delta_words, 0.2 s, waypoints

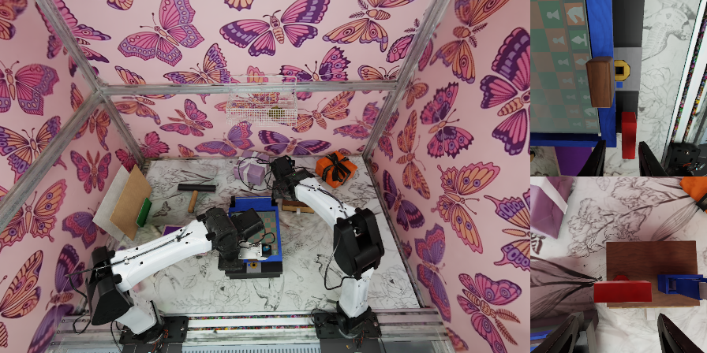R 84 755 524, 6 87 48, 99 0 -12, 70. L -98 734 252, 4 100 3, 2 2 -100, 30. Camera 888, 0 78 63, 100 1 0

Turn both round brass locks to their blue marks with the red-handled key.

R right 4 down 8 away 25 tipaway 1 tipleft 1 close 8 L left 2 up 12 away 27 tipaway 2 tipright 8 open 1
